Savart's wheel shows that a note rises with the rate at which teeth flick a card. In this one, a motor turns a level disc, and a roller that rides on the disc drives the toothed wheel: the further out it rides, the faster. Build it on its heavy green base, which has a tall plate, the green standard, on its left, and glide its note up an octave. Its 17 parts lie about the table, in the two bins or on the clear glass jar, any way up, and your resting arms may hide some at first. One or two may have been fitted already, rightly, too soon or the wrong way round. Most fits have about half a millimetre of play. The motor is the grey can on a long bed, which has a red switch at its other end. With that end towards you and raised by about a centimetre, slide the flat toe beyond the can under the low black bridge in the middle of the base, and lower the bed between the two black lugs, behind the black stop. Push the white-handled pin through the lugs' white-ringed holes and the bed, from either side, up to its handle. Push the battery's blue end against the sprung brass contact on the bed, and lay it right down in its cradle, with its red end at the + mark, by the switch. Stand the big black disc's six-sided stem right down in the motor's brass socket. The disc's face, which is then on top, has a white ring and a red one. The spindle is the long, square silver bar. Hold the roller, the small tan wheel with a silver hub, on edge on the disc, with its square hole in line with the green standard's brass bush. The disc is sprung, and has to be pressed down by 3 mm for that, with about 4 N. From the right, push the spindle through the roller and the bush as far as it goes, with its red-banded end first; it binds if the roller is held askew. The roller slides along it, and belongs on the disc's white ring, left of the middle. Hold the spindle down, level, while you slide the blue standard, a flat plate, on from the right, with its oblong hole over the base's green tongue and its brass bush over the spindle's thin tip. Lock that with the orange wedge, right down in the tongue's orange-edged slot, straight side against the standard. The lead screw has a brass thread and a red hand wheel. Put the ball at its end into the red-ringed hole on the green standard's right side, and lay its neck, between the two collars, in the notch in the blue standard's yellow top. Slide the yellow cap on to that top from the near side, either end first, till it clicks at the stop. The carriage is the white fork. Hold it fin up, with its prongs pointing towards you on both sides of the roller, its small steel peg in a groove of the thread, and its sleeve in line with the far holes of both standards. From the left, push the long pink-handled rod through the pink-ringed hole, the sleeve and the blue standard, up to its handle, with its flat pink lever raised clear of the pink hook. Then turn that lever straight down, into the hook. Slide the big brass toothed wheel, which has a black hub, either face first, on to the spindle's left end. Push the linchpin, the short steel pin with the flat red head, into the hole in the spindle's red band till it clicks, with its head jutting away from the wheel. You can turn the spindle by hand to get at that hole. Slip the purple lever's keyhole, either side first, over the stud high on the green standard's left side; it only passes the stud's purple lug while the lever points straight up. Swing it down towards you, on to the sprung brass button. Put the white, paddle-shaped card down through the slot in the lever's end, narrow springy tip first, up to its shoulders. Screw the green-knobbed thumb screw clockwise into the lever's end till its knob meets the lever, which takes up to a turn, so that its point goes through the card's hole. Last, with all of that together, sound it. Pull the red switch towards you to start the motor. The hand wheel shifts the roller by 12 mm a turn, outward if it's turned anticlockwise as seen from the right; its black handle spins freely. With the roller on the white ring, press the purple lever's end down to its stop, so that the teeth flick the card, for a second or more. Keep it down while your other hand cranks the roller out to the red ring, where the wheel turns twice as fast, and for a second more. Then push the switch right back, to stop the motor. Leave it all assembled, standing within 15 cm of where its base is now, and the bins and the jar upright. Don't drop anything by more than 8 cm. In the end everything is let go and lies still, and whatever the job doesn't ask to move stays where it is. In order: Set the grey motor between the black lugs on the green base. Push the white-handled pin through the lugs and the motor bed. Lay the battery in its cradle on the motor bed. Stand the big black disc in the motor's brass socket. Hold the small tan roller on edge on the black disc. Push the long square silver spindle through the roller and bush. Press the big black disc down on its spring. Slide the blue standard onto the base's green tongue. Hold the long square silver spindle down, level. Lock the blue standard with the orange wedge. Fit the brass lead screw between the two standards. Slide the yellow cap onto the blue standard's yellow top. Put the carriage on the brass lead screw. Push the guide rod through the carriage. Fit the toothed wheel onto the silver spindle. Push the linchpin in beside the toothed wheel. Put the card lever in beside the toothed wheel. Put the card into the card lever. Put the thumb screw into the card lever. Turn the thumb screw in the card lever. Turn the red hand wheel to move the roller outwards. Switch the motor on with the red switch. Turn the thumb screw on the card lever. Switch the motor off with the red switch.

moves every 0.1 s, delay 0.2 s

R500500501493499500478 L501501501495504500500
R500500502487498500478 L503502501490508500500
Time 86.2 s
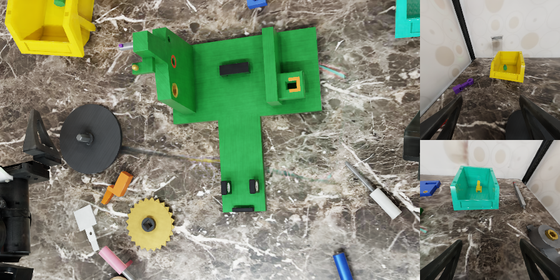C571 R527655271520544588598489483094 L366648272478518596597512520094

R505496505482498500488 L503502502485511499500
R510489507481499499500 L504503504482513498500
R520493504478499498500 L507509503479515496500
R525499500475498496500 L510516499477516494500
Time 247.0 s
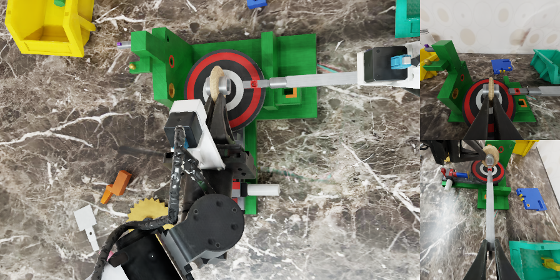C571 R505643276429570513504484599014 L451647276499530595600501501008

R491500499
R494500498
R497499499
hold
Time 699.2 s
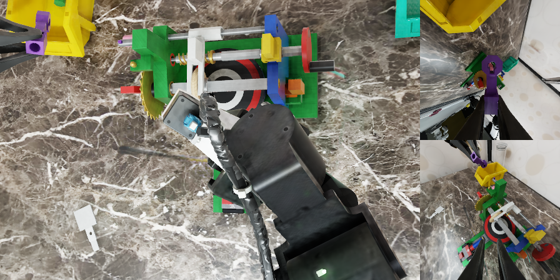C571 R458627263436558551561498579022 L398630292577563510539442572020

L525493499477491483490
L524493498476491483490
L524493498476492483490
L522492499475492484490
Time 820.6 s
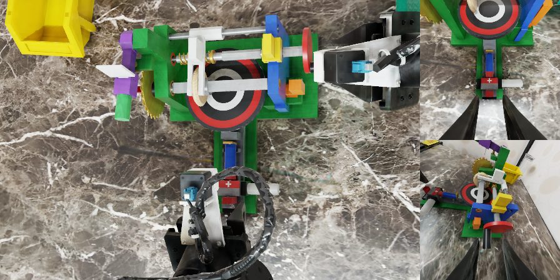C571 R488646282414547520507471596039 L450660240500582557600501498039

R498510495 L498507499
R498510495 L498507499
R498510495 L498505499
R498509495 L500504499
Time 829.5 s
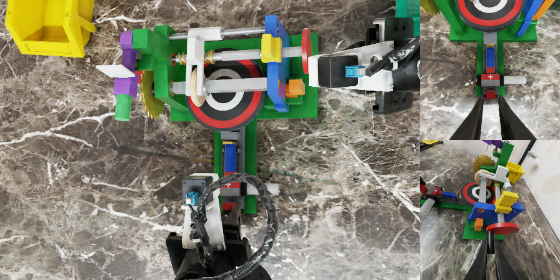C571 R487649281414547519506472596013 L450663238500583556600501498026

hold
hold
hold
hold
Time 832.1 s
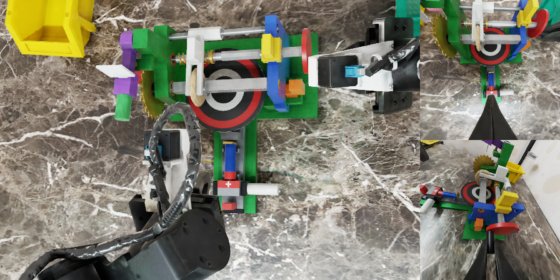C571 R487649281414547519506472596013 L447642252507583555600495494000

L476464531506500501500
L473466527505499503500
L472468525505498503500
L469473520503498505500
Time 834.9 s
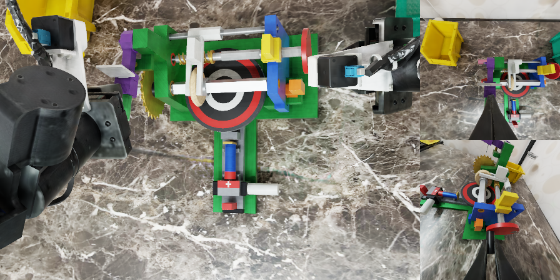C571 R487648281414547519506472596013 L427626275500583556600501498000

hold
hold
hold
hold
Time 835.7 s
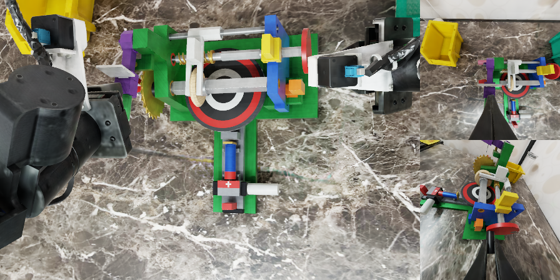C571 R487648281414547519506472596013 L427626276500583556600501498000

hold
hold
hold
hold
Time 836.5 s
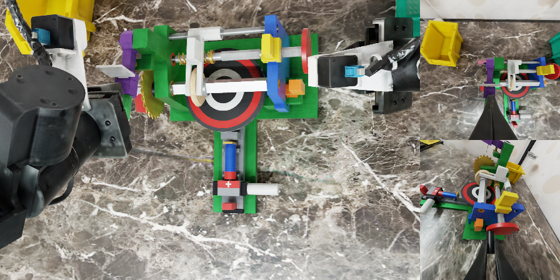C571 R487648281414547519506472596013 L427626276500583556600501498000

hold
hold
hold
hold
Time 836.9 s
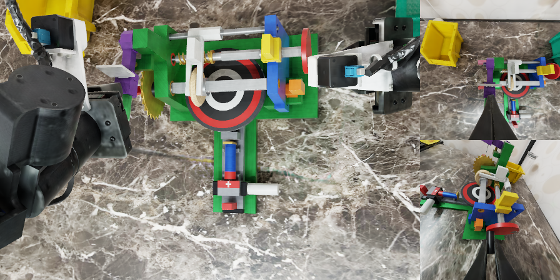C571 R487648281414547519506472596013 L427626275500583556600501498000

hold
hold
hold
hold
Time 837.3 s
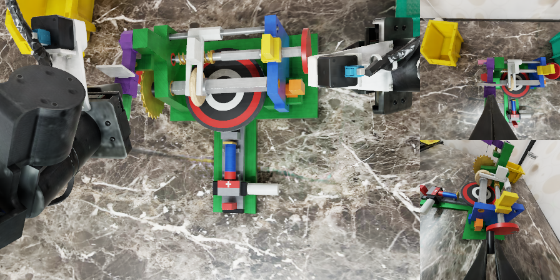C571 R487648281414547519506472596013 L426626275500583556600501498000

hold
hold
hold
hold
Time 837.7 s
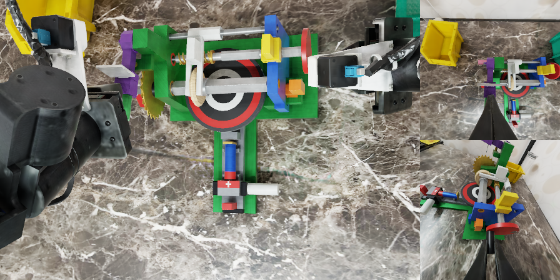C571 R487648281414547519506472596013 L426626275500583556600501498000

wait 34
R500495498
R500489496
R500486497
R500483499
R500483501
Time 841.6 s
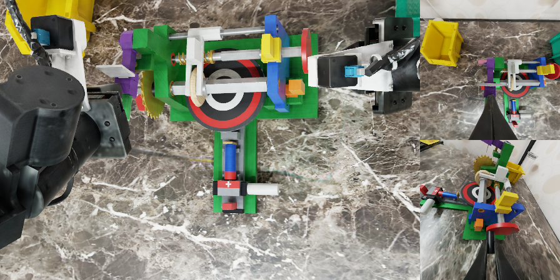C571 R487648281414547519506472596013 L426626275500583556600501498000

R500483503
R500487505
R499492505
R499496502
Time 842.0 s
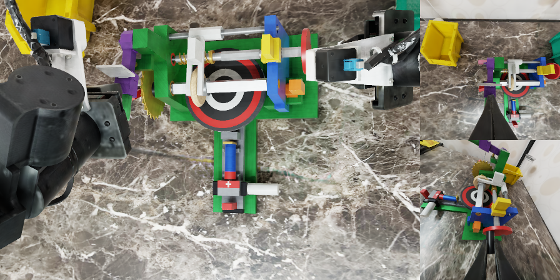C571 R487644282414547520506472596013 L426626275500583556600501498000

R499498501
R499497501
R499497501
R499498501
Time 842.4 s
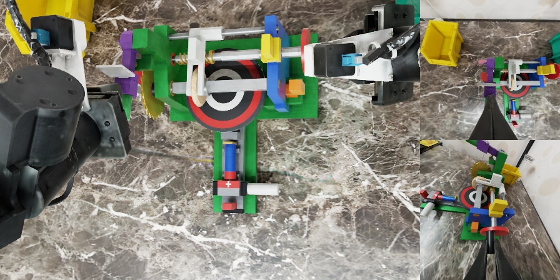C571 R487643283414548520506472596013 L426626275500583556600501498000

R499497501
R499498501
R498498500
R499498500
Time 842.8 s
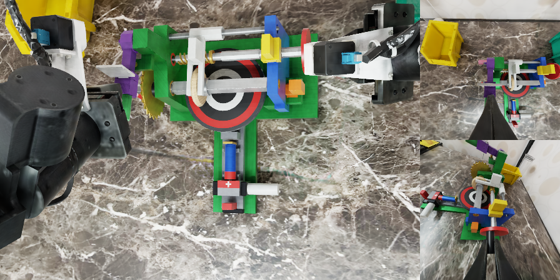C571 R487643283414548519506472596013 L426626275500583556600501498000

hold
hold
R498499499
R499499499
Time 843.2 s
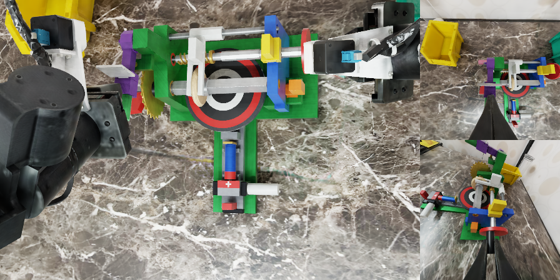C571 R487643283415548519506472596013 L426626275500583556600501498000

R499495504
R499492509
R498492512
R499494512
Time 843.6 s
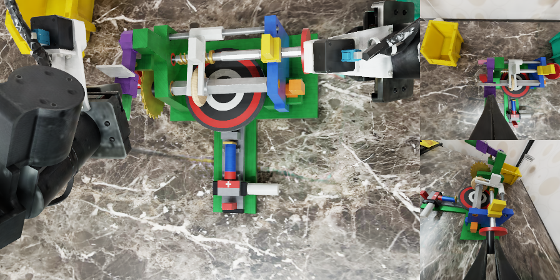C571 R487643284415548519506474596013 L426626275500583556600501498000

R499496509
R499497509
R498498510503499501490
R498499511503499501490
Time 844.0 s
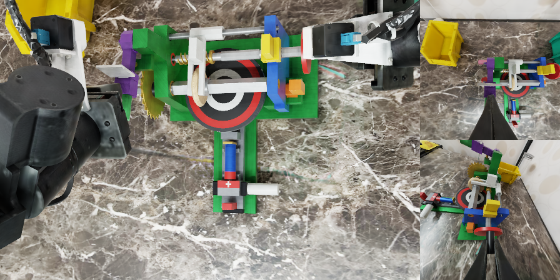C571 R487642286415549518506476597013 L426626275500583556600501498000

R498501511504499501490
R499503508504499501490
R499503507504499501490
R499503506504499501490
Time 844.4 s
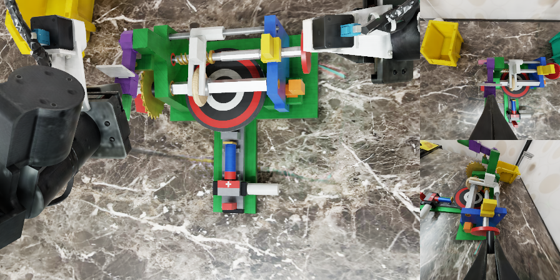C571 R487642288415549517506477597013 L426626275500583556600501498000

R499502506504499501490
R499502505504499501490
R499502505504499501490
R499502505504499501490
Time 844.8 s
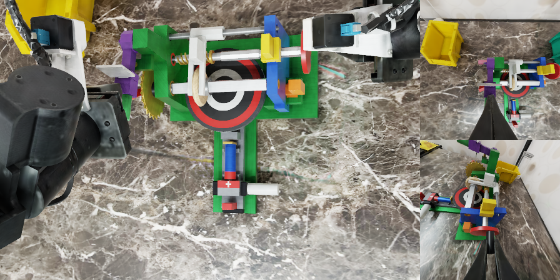C571 R487642288415549517506476597013 L426626275500583556600501498000

R499502505504499501490
R499502504
R499501502
hold
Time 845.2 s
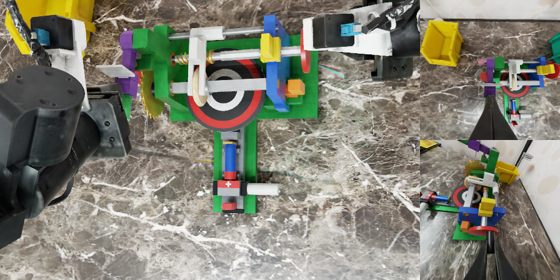C571 R487643289414548518505474596013 L426626275500583556600501498000

hold
hold
hold
hold
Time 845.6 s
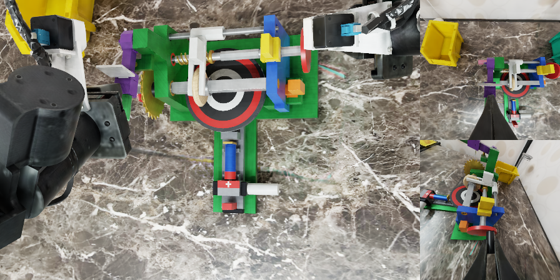C571 R487643289414548518505473596013 L426626275500583556600501498000

hold
hold
hold
hold
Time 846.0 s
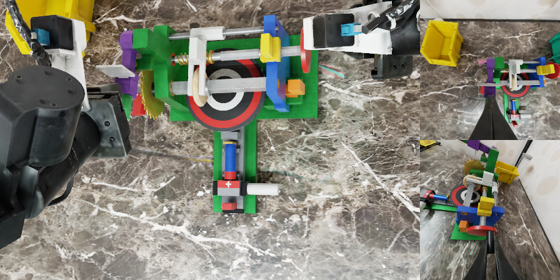C571 R487643290414548518505473596013 L426626275500583556600501498000

hold
hold
hold
hold
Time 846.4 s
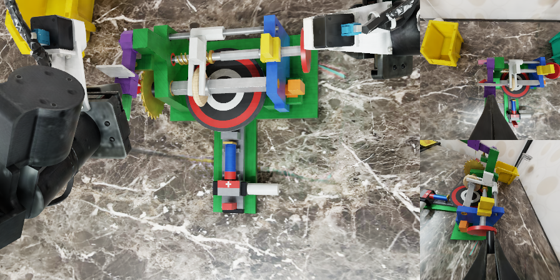C571 R487643290414548518505473596013 L426626275500583556600501498000

hold
hold
hold
hold
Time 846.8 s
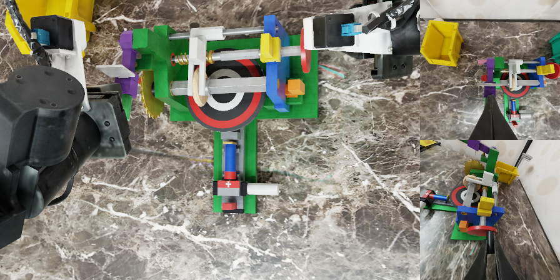C571 R487643290414548518505473596013 L426626275500583556600501498000

hold
hold
hold
hold
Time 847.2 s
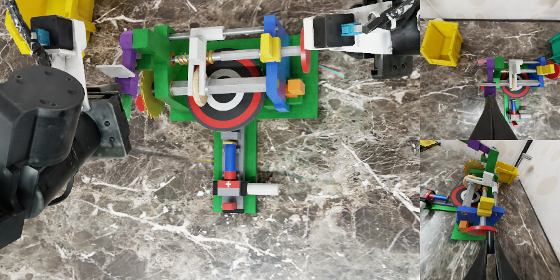C571 R487643290414548518505473596013 L426626275500583556600501498000

hold
hold
hold
hold
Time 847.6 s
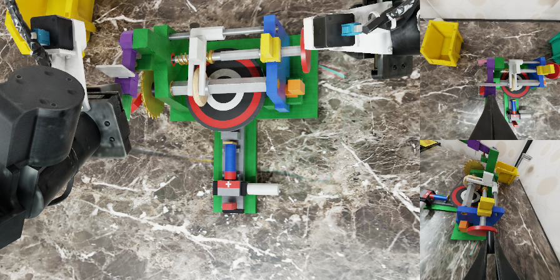C571 R487643290414548518505473596013 L426626275500583556600501498000

hold
hold
hold
hold
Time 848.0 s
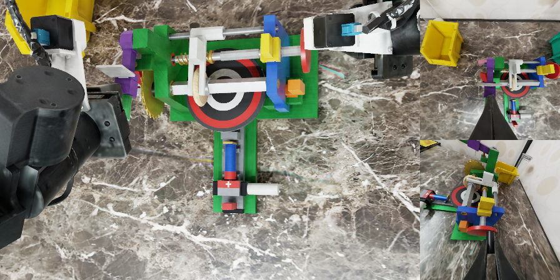C571 R487643290414548518505473596013 L426626275500583556600501498000

hold
hold
hold
hold
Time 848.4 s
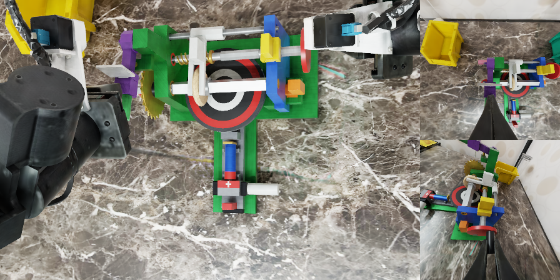C571 R487643289414548518505473596013 L426626275500583556600501498000

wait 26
R500503504 L500504500
R500506508 L500507500
R500509508 L500510501
R500512508 L500510501
R500510507 L501506502
R501508505 L501506502
R501507505 L500508502
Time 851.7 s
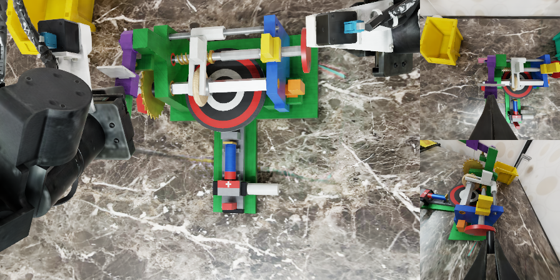C571 R487644291413547518505472596013 L426629275499583555600502498000

R501506504 L500508502
R501506504 L500509502
R501507504 L500510502
R501506503 L500510501
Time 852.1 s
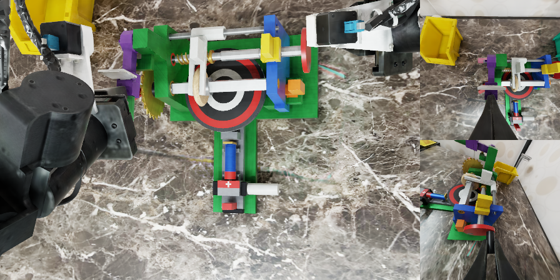C571 R487645291413547519505472596013 L426630275500583556600502498000

R501504502 L500508502
R501502501 L500508502
L500508502
L500508502
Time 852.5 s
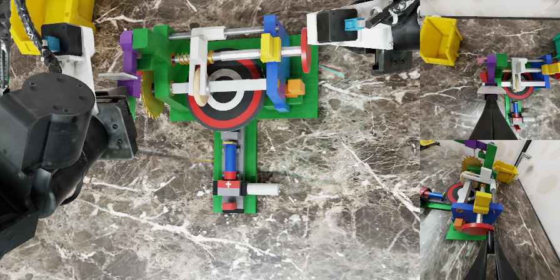C571 R487646292413547518505473596013 L426630275500583556600501498000

L500508502
L500507502
L500507501
L500507501
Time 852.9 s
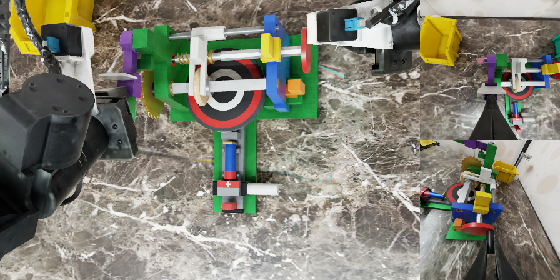C571 R487646292413547518505473596013 L426630275500582557600501498000

L500507501
L500507501
L500507501
L500507501
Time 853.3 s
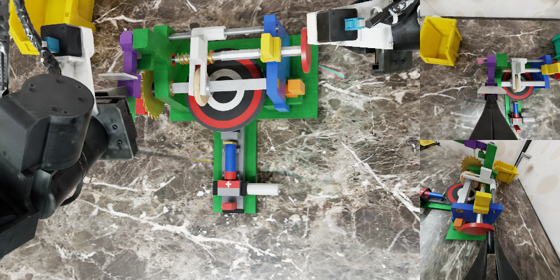C571 R487646292413547518505473596013 L426630275501582557600501498000

L500507501
L500507501
L500507501
L500507501
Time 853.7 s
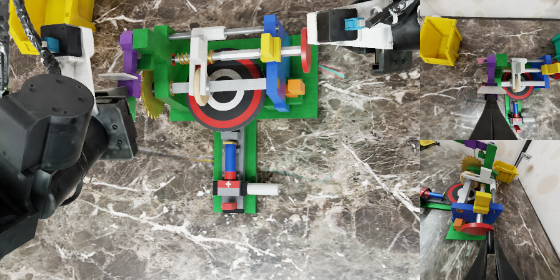C571 R487646292413547518505473596013 L426630275501582557600501498000

L500507501
L500507501
L500507501
L500507501
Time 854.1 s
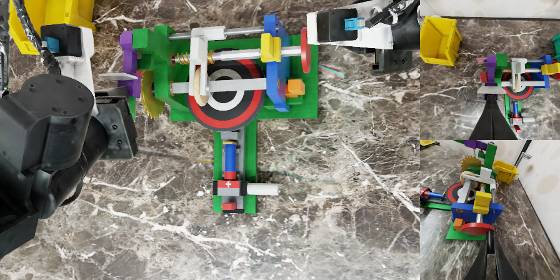C571 R487646292413547518505473596013 L426630275501582557600501498000

L500507501
L500507501
L500507501
L500507501
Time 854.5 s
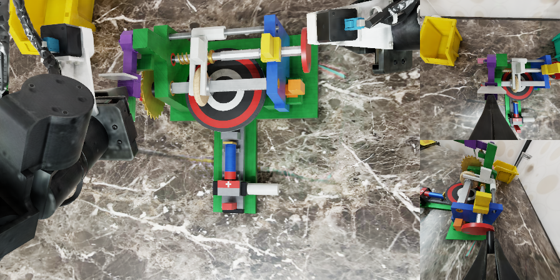C571 R487646292413547518505473596013 L426630275501582557600501498000

L500507502
L500507501
L500507501
L500507501
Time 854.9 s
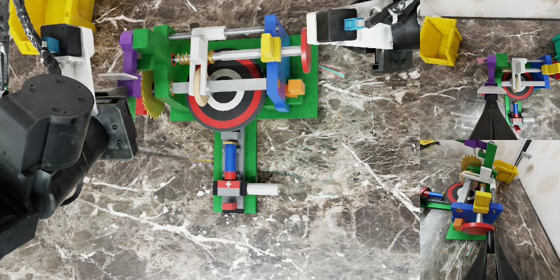C571 R487646292414547518505473596013 L426630275501582557600501498000

L500507501
L500507502
L500507501
L500507501
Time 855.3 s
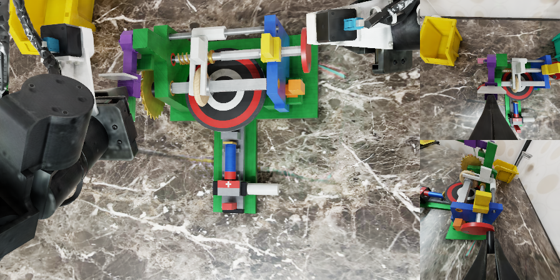C571 R487646292414547518505473596013 L426630275501582557600501498000

L500507501
L500507501
L500507502
L500507501
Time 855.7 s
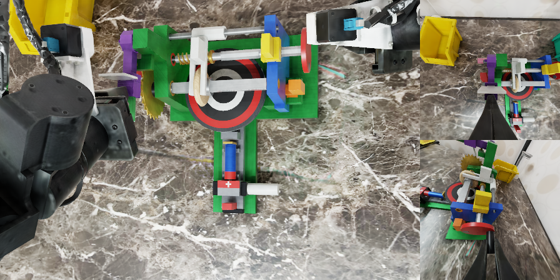C571 R487646292414547518505473596013 L426630275501582557600501498000

L500507501
L500507501
L500507501
L500507501
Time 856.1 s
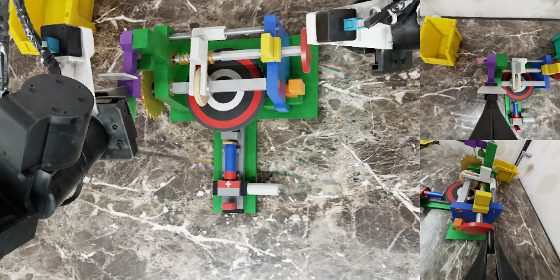C571 R487646292414547518505473596013 L426630275501582557600501498000

L500507501
L500507501
L500507501
L500507501
L500507501
L500507501
L500507501
L500507501
L500507501
L500507501
L500507501
L500507501
L500507501
L500507501
L500507501
L500507501
L500507501
L500507501
L500507501
L500507501
L500507501
L500507501
L500507501
L500507501
L500507501
L500507501
L500507502
L500507501
L500507501
L500507501
L500507501
L500507502
L500507501
L500507501
L500507501
L500507501
L500507501
L500507501
R500497499 L500507501
R500494499 L500507501
R500491496 L500507501
R500488494 L500507501
R500486491 L500507501
R500485488 L500507501
R500484485 L500507501
R500486483 L500507501
R501491482 L500507501
R501495482 L500507501
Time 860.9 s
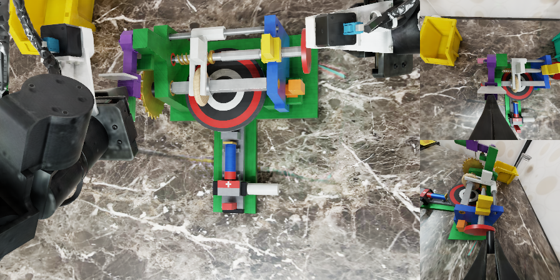C571 R487644290414547519506472596013 L426630275501582557600501498000

R501499483 L500507501
R500501483 L500507501
R500504485 L500507501
R500507486 L500507501
